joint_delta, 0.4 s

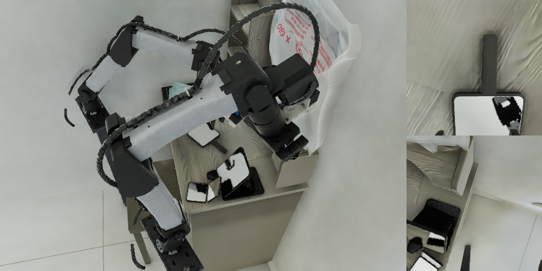R joints -13 77 98 -83 -6 -11, 278 -358 312, 47 -1 -88, -1 -100 1, 93. L joints -48 133 121 -70 4 30, 317 -61 88, 4 -16 -99, -98 -20 -1, 46. Camera -105 -642 832, 36 56 -75, 84 -54 0

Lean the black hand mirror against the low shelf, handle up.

L498503496499505502499
